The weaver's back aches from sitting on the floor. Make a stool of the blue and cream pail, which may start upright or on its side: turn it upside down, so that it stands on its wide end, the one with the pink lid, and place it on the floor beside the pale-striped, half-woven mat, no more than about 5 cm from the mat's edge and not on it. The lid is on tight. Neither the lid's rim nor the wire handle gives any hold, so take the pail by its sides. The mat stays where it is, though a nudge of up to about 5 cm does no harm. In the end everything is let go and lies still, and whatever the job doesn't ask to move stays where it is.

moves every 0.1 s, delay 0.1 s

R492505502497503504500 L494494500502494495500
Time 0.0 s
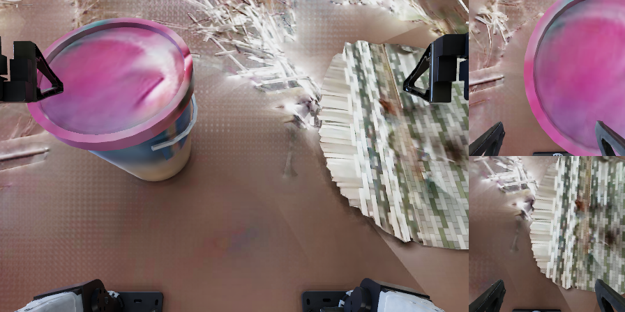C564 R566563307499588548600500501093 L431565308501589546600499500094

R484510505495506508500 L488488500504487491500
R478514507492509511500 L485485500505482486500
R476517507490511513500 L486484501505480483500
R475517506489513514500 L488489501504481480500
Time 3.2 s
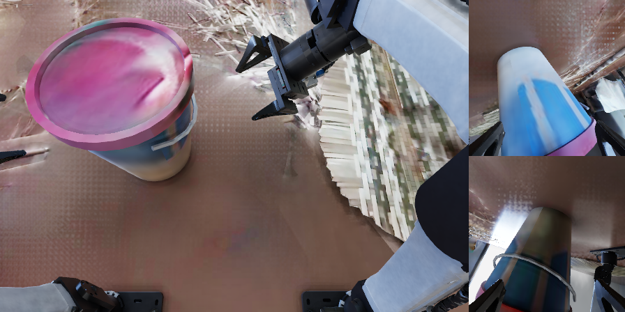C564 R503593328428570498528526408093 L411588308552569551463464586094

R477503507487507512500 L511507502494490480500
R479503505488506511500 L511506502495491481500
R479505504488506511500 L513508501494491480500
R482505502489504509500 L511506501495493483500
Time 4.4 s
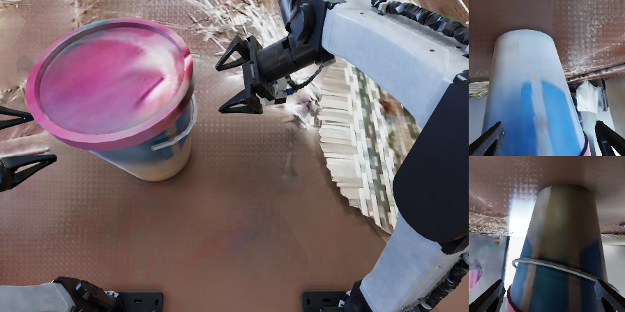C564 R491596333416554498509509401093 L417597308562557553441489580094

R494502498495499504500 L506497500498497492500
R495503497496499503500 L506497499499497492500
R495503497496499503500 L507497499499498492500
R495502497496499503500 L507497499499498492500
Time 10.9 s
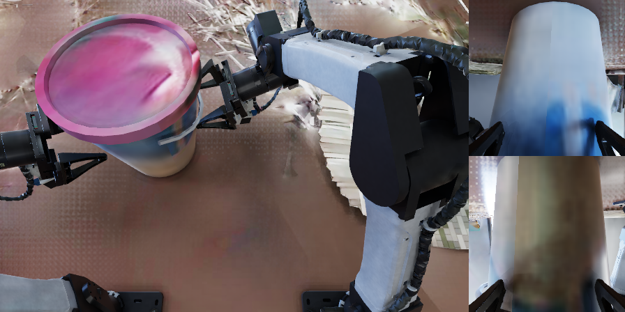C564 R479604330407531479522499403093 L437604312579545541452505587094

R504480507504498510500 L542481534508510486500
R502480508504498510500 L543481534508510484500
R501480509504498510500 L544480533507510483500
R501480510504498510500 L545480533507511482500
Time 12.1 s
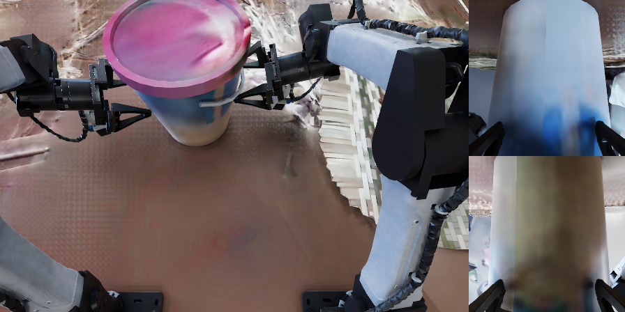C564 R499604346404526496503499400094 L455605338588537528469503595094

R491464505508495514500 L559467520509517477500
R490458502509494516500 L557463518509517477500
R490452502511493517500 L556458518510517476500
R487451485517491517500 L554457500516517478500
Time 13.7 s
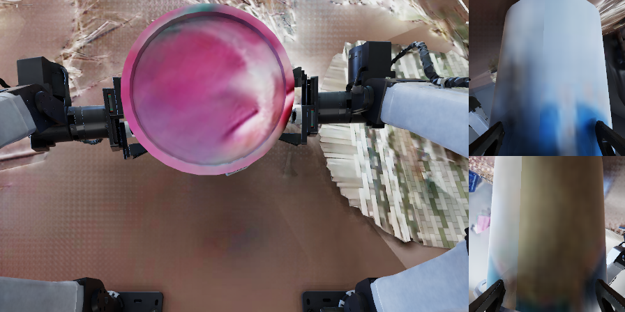C564 R513599323403520512499545411094 L467600319591530528485459590094

R490481465537491506500 L522479467536513494500
R491482465538490507500 L522480467536514493500
R491483463538490507500 L522480465537515492500
R492492465539489506500 L522489466538516493500
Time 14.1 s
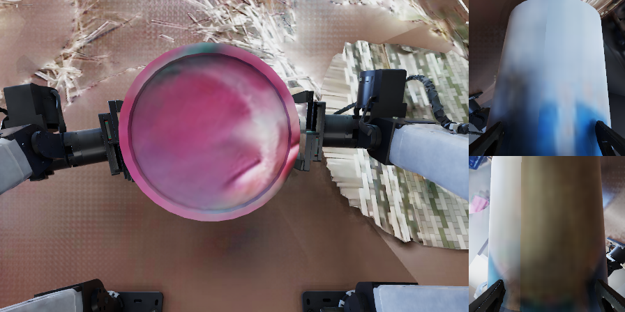C564 R514600313403516516499565424094 L468601310590526534488439578094

R493501468539489505500 L522497467538517494500
R493509482539490503500 L523505481537519496500
R494516495537492500500 L523511495536519498500
R494521502531495498500 L522514499531518499500
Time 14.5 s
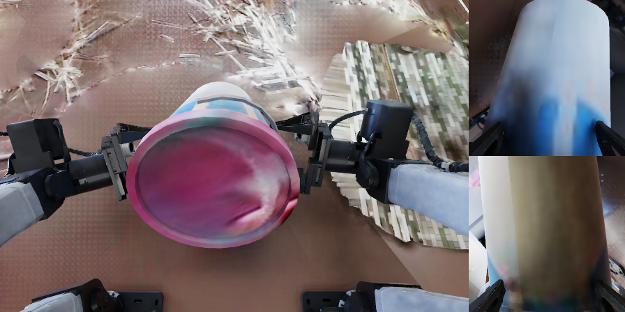C564 R515604305402510516499583445094 L469606304591520537493421561094

R494522501525497497500 L521514495525516499500
R500500500500500500500 L500500500500500500500
R500500500500500500500 L500500500500500500500
R501492499497501500500 L502493499500502497500
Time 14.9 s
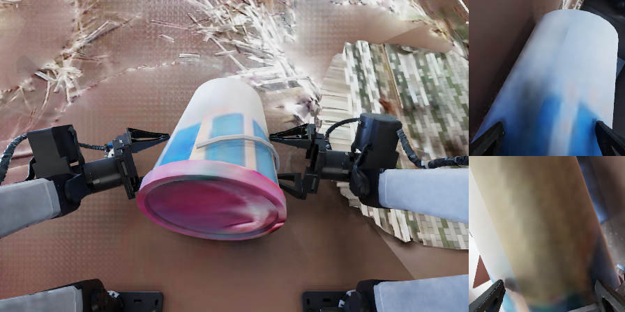C564 R515612304402511517501585448094 L469615306590523538500414551094

R501490502 L504489500504505495500
R501488503504499501500 L505487499505506494500
R501488503505499501500 L506486499505506493500
R501488503505499501500 L506486499505506493500
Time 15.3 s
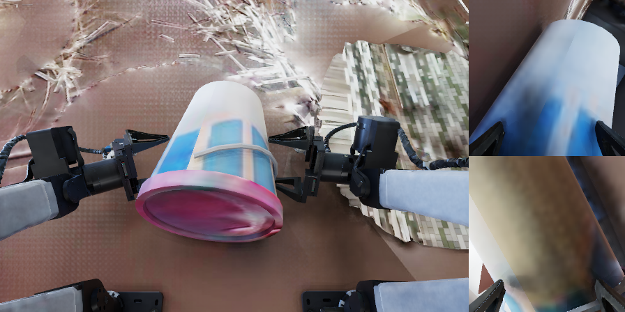C564 R515613303402512517501583444094 L468616306588526539501415553094

R502488504505500501500 L506486499505506493500
R501488504505500501500 L506486499505506493500
R501489505505500501500 L506485499505506493500
R501492505504500501500 L506485499505506493500
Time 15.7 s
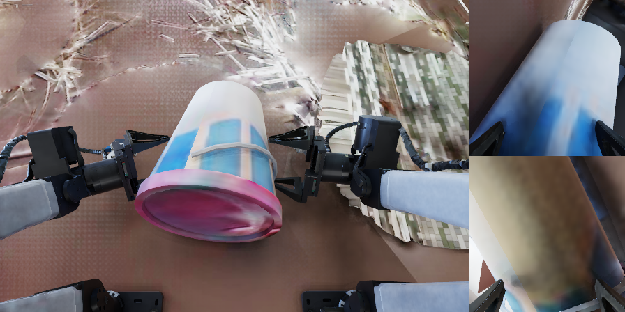C564 R515612303402512517501583444094 L468616306588526539501415553094

R501493504504500501500 L506485499505506493500
R501493504504500501500 L506485499505506493500
R510494506506503501500 L498485503506503494500
R518494507508507501500 L490485507508499494500
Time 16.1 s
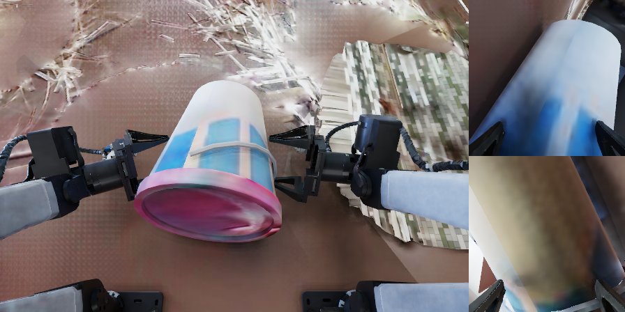C564 R515612303402512517500583444094 L468616306588526540501415553094

R517495513514507500500 L493484515513501496500
R512500517517506498500 L498485520517503498500
R508505520517505497500 L502489523517504501500
R507509517512506497500 L501490520515503501500
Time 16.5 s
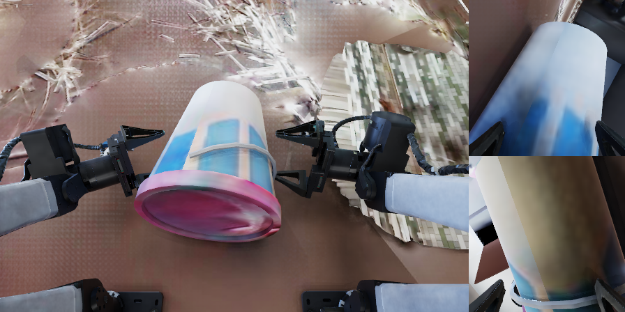C564 R518608305402507519498589455094 L467614309589520541497412548094

R506509517511506497500 L501489520515502502500
R505507517510506497500 L501489520515502502500
R505509517509506497500 L502490520514502503500
R505509517508506497500 L501491519514502503500
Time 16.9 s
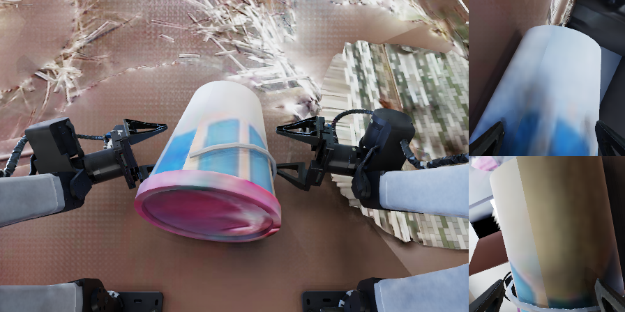C564 R518608308402505520498593464094 L468613312590517540499409541094

R505508517509506497500 L501491518513502503500
R505507518509506497500 L501493518513501503500
R504506518509506498500 L501493517512501502500
R504506516507506498500 L500494514511501502500
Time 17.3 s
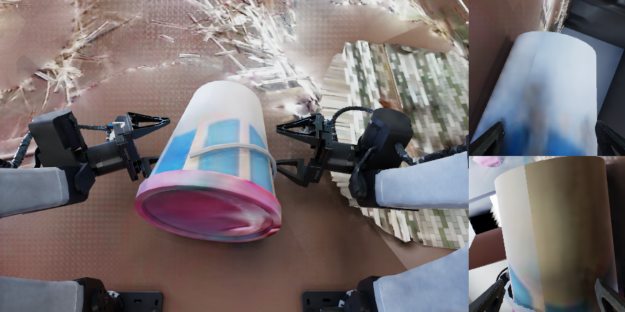C564 R518609310402504520498596471094 L469612315591516539501406535094

R505505514504506498500 L499493512509500502500
R505504513503507498500 L499493511508500502500
R505505512502507498500 L499494509507500502500
R505506512502507498500 L499494509507500502500
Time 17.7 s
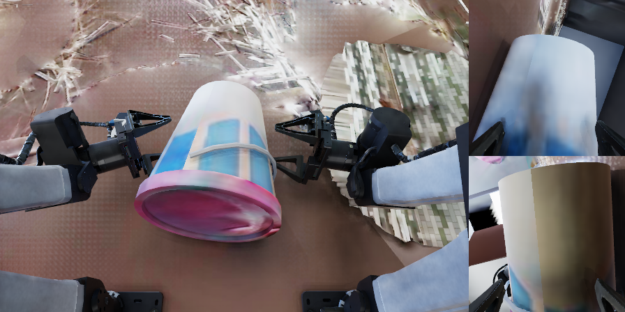C564 R518609311402504519498597474094 L469612316591515539502406533094

R505507511501507498500 L498495509507500502500
R505507511500507498500 L499496507506500501500
R505505509500506498500 L499498505505500501500
R503504507500504499500 L499499502
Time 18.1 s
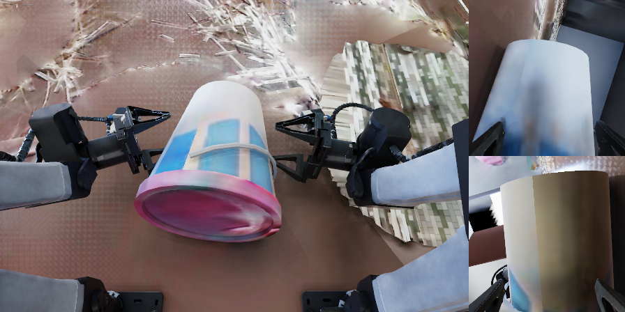C564 R518610312402504522499597475094 L469611318591514540502404529094

R502503504
R502502502
hold
hold
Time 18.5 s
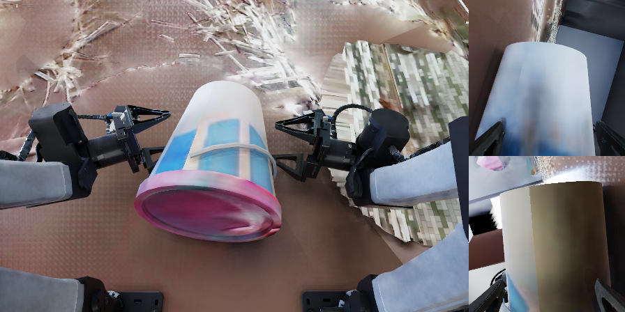C564 R518611313403505524499597475094 L469611319591514540503404527094

hold
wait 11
R493503497502497499500 L504506498500499502500
R486507494504493499500 L507512496501498504500
R482508494504493499500 L509514496501498504500
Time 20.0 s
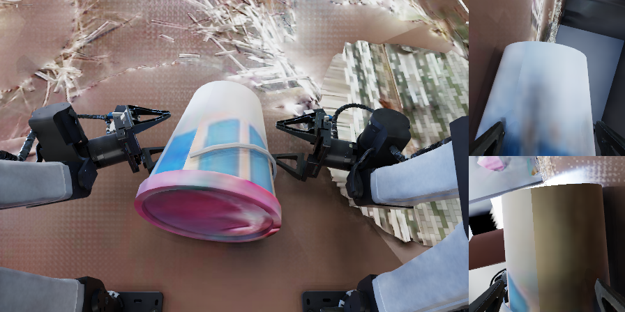C564 R518611313403505524499597477094 L469611318591514539503403526094

R480510494502494499500 L508513497501497504500
R485509494500495500500 L509508496500500502500
R489505496500497500500 L510503493499502500500
R490504496500497500500 L512501489498505498500
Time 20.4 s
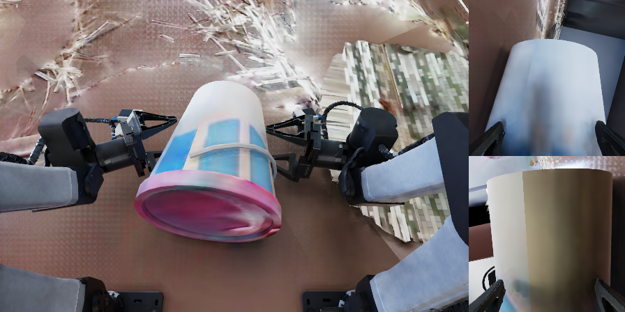C564 R514612312402505518501598480094 L471614318590516541506403525094

R489503495500496500500 L515500484498508497500
R485502492500494500500 L521498477497513495500
R481502489500492500500 L528497469496518493500
R481494489505493500500 L527489469500519492500
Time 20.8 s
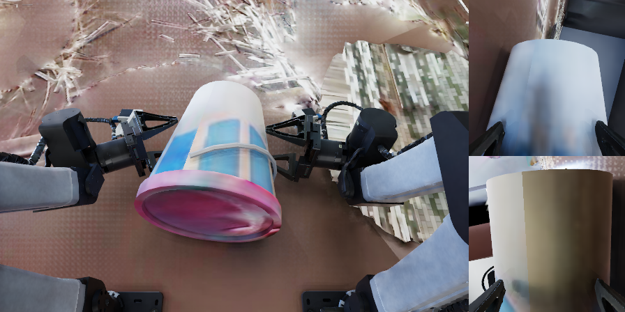C564 R514612312402505518501598481094 L472614318590517541507403524094

R482486489510494500500 L526481470503521491500
R480478493516496500500 L526474474508522491500
R479470497521497500500 L526468479512523491500
R476466510522497500500 L527467492514523492500
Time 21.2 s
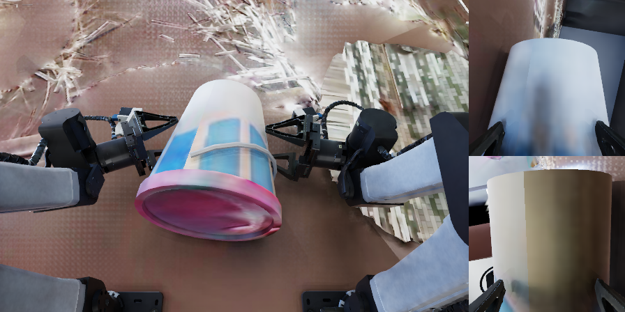C564 R514611313402505521502599485094 L471612319590515542508402518094

R474466521522496500500 L529467504514523493500
R474467525520495501500 L530469505512523493500
R474470529518494501500 L532472506511523494500
R473476531515492501500 L535479504507522495500
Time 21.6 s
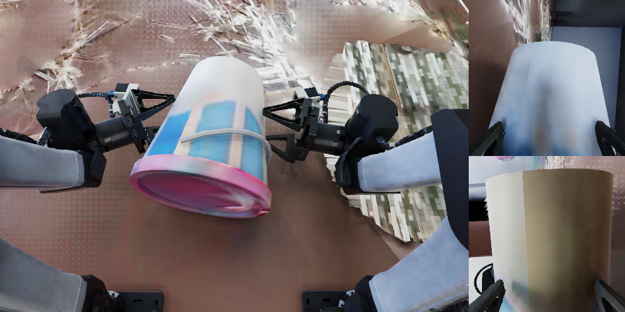C564 R512606321403504525503600496094 L471607329590509543507400505094

R472478529514492501500 L536481503505522496500
R470477531514491501500 L539481505505522496500
R468477531513491501500 L541481507505521497500
R466479527512490501500 L542483506504521497500
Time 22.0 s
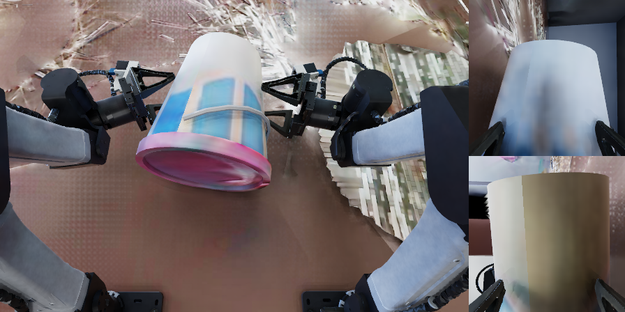C564 R512603335403502525503600503094 L470604341590505543507400497094

R465479527512490500500 L543483507504520498500
R465479524512490500500 L543484506504519498500
R464480521511490500500 L543484505503518499500
R464482510510489500500 L543487496501518499500
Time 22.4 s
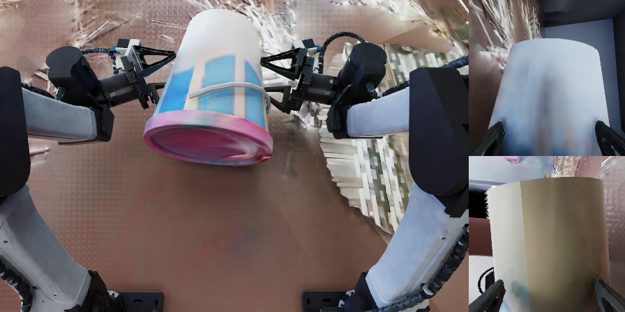C564 R512601350403501526503599510094 L470601354590502542507401490094

R464482505511489500500 L544487492502518499500
R464482502511489500500 L544486491504517500500
R464482501512489500500 L544485491505517500500
R464481499512489500500 L544485490506517500500
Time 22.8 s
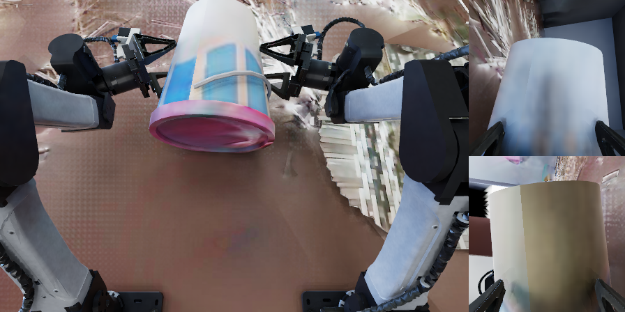C564 R512599355403501526504599513094 L470600358591502542508401488094

R463481496512488500500 L544486488506517500500
R463482495511488500500 L544487487505517500500
R463482494511488500500 L544487486505517500500
R463482493511488500500 L544487487505516500500
